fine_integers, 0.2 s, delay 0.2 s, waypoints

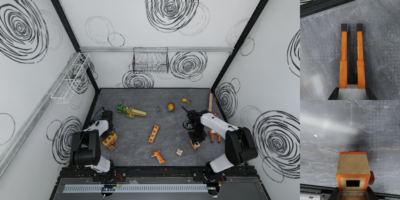R 181 -250 63, -28 -8 -96, 27 -96 0, 31. L 267 412 31, 14 51 -85, 95 -32 -3, 31. Camera -126 65 886, 64 -1 -77, 0 -100 1
18144,-24980,6304,30418,4232,-4490,3077,26710,41202,3102,-22200,-15867,-6103,3127

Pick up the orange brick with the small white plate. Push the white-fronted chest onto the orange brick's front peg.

21768,-18481,11224,32907,-2575,-4117,1862,31934,34696,8112,-27043,-12532,-7985,1824
